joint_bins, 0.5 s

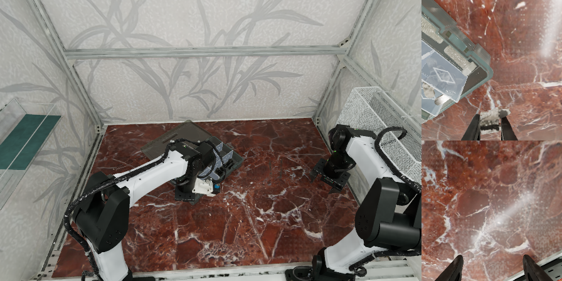R joints -15 91 75 -74 0 30, 266 -373 123, -1 2 -100, -70 -71 0, 59. L joints -41 103 82 -70 -9 51, 264 114 98, 8 14 -99, -100 4 -8, 18. Camera -120 36 816, 67 -3 -74, -5 -100 0

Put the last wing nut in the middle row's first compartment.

128 128 128 128 128 128 165 139 145 154 116 125 65 0
